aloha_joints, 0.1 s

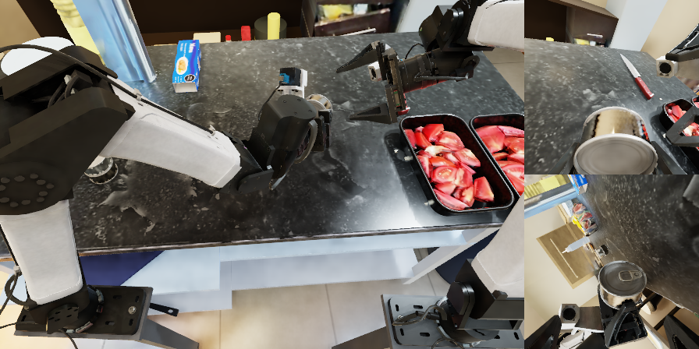R joints 1 111 86 -59 -64 31, 373 -153 178, 3 90 -44, -43 -38 -82, 95. L joints -57 112 58 36 -29 -30, 354 -85 140, 86 -44 -28, -34 -88 33, 64. Camera -80 -1 562, 56 3 -83, 3 -100 -1
[-0.993, 1.960, 1.014, 0.624, -0.499, -0.516, 0.68, 0.015, 1.938, 1.496, -1.036, -1.110, 0.533, 1.00]

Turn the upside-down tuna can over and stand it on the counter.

[-0.988, 1.963, 1.006, 0.639, -0.481, -1.059, 0.24, 0.047, 1.968, 1.575, -1.131, -0.998, 0.565, 1.00]
